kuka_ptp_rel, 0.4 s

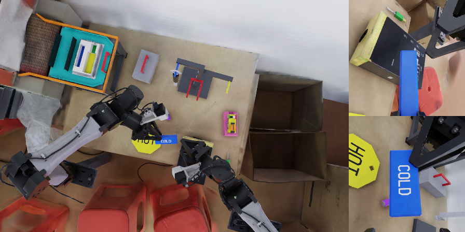R joints 51 87 53 5 -17 -66, 242 -18 187, 30 83 -46, 66 17 73, 54. L joints -32 101 74 -37 58 6, 255 78 173, -25 -83 -49, -67 -22 71, 15. Camera 290 26 1010, 6 2 -100, 28 -96 0

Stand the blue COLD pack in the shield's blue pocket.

R: PTP_REL {A1 0.04, A2 1.07, A3 1.10, A4 0.43, A5 -0.18, A6 1.50}
R: GRIP(54.1)
L: PTP_REL {A1 5.37, A2 -7.05, A3 -1.53, A4 -5.46, A5 -9.51, A6 1.01}
L: GRIP(0.0)
